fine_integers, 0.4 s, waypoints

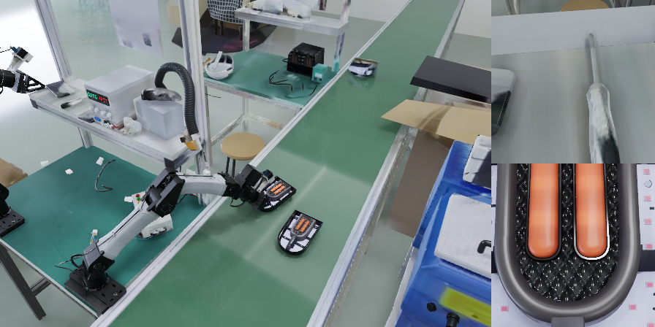R 613 -537 31, 68 -20 -71, -29 -96 0, 48. L 294 250 455, 85 -10 -51, -12 -99 0, 46. Camera -316 -1040 1018, 67 43 -60, 54 -84 1
61349,-53748,3130,27760,-4123,11509,4752,29436,24978,45509,26744,-1593,15214,4640

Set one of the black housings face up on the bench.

61340,-53739,3131,27764,-4124,11502,4792,28774,25264,45441,26866,-1588,15085,4780
